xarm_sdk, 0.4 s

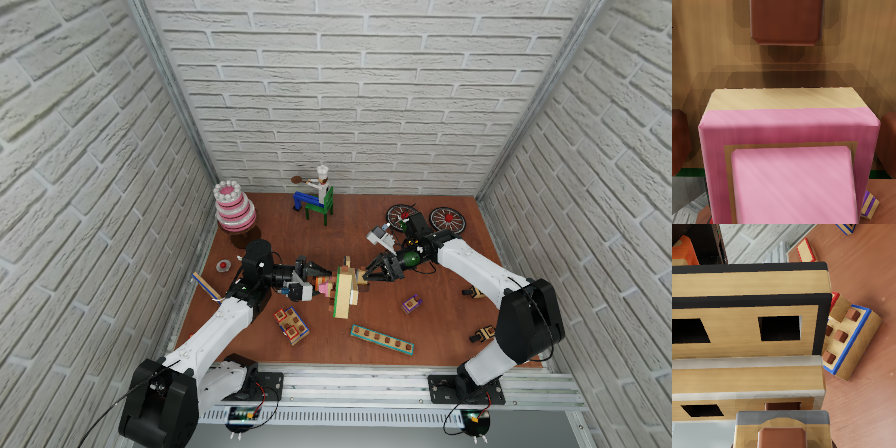R 242 -23 210, -28 91 -31, 68 -4 -73, 31. L 192 73 267, -6 -100 -3, -72 7 -69, 31. Camera -115 67 889, 62 0 -79, 1 -100 1
right.set_servo_cartesian([241.6, -22.8, 210.4, -112.8, -37.2, 31.5])
right.set_gripper_position(284)
left.set_servo_cartesian([192.5, 73.1, 267.4, -92.7, -46.5, 178.4])
left.set_gripper_position(283)

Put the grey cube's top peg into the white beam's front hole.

right.set_servo_cartesian([242.3, -19.0, 212.5, -112.8, -38.3, 32.0])
right.set_gripper_position(0)
left.set_servo_cartesian([192.8, 73.1, 267.5, -92.7, -46.4, 178.4])
left.set_gripper_position(0)
